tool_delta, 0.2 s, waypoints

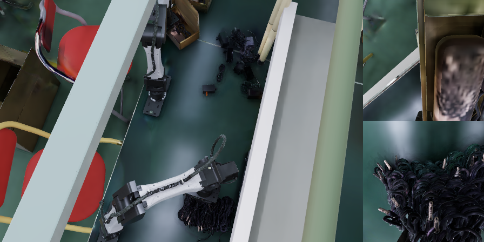R 75 1254 183, 0 98 -19, 95 -6 -32, 28. L -61 1352 944, 10 99 5, 81 -11 57, 3. Camera 1392, 0 94 35, 100 0 0

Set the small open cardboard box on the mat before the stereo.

R502501501500500500472 L500500500500500500499
